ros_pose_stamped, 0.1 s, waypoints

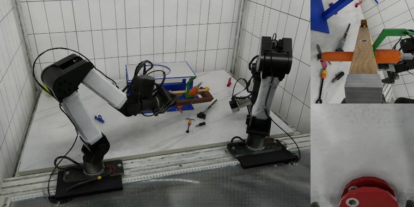R 150 -387 23, -3 1 -100, 94 -35 -4, 83. L 175 -25 157, 49 -83 -27, -32 -45 83, 24. Camera -759 259 685, 85 -19 -49, -22 -98 0
right_pose: {position: {x: 0.1497, y: -0.3869, z: 0.0229}, orientation: {x: -0.822, y: -0.569, z: 0.011, w: 0.015}}
right_gripper: {position: 0.0831}
left_pose: {position: {x: 0.1750, y: -0.0253, z: 0.1571}, orientation: {x: 0.795, y: 0.001, z: 0.305, w: 0.523}}
left_gripper: {position: 0.0239}

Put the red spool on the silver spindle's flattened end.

right_pose: {position: {x: 0.1563, y: -0.3909, z: 0.0166}, orientation: {x: -0.825, y: -0.565, z: 0.002, w: 0.006}}
right_gripper: {position: 0.0837}
left_pose: {position: {x: 0.1747, y: -0.0254, z: 0.1571}, orientation: {x: 0.794, y: 0.000, z: 0.302, w: 0.527}}
left_gripper: {position: 0.0000}
